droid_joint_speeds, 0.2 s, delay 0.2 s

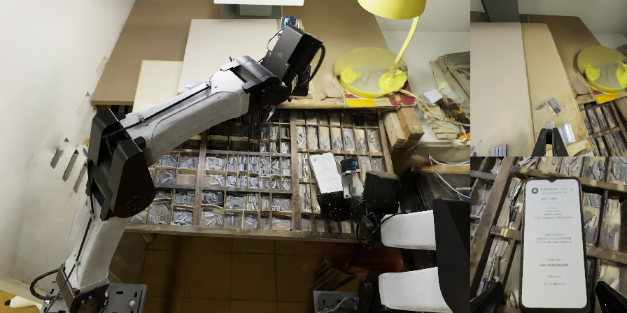R joints -4 80 10 24 -12 -11, 283 -273 23, 69 16 -70, 21 -98 -1, 94. L joints -49 126 123 -32 -28 -26, 454 -119 284, 83 -25 -50, -22 -97 13, 8. Camera -104 -12 736, 58 1 -82, 3 -100 1

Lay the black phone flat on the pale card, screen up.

[0.01, 0.32, 0.01, 0.31, -0.02, 0.02, 0.00, 0.00, -0.02, -0.11, 0.08, 0.00, 0.00, 0.94]
